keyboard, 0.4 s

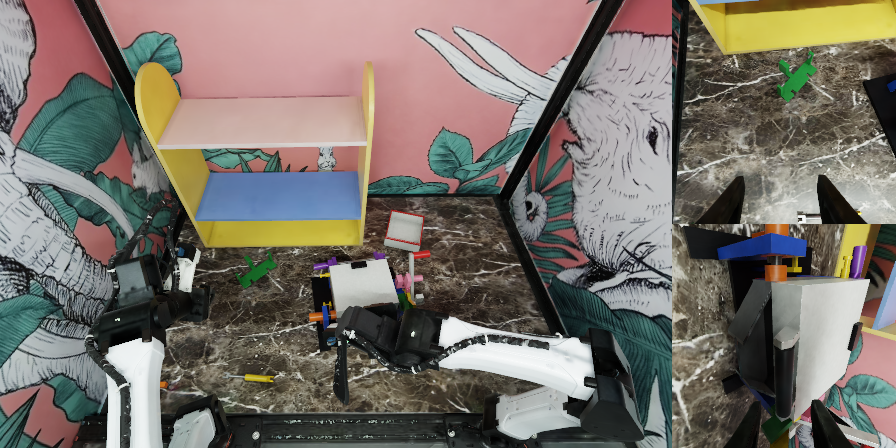R 79 700 313, -10 74 66, -11 -67 74, 34. L -301 657 349, 7 77 64, 99 0 -10, 50. Camera 878, 0 77 64, 100 0 0

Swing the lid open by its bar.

R> a1 f10 w10 L> x1
